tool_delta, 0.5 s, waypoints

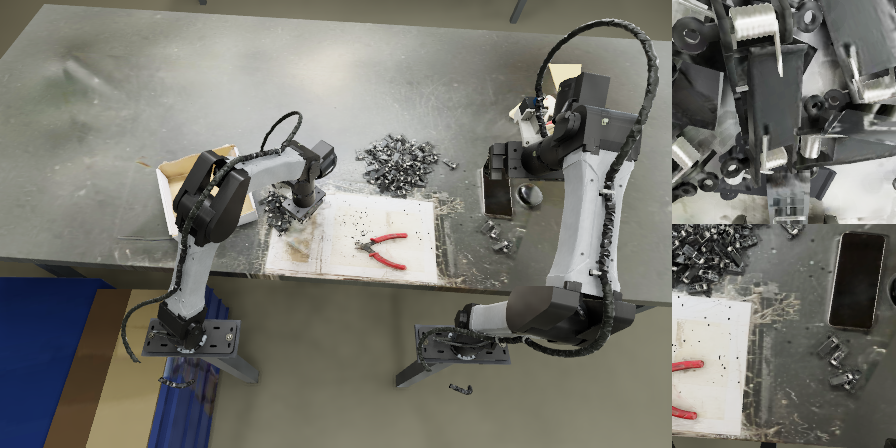R 357 564 442, -1 89 45, 100 1 0, 93. L -64 857 502, 0 100 0, 65 0 76, 35. Camera 872, 2 87 49, 100 -2 0

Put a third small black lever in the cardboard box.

R500500500 L500500500500500497468
